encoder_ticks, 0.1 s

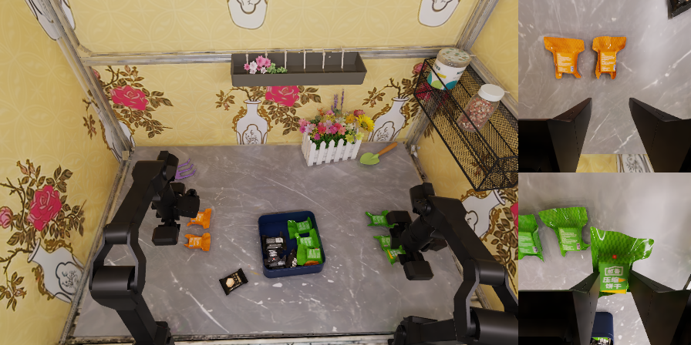R joints -11 82 58 -66 -6 78, 229 -330 90, 2 10 -99, -100 -2 -2, 31. L joints -2 102 87 -75 0 88, 324 295 125, 0 0 -100, -100 0 0, 44. Camera -116 53 898, 63 -1 -78, -3 -100 -1
1923,2975,2703,1298,1980,2936,31,2025,3206,3036,1192,2046,3046,44

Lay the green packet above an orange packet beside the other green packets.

1857,3026,2621,1402,1980,2876,29,2025,3206,3036,1192,2046,3046,44
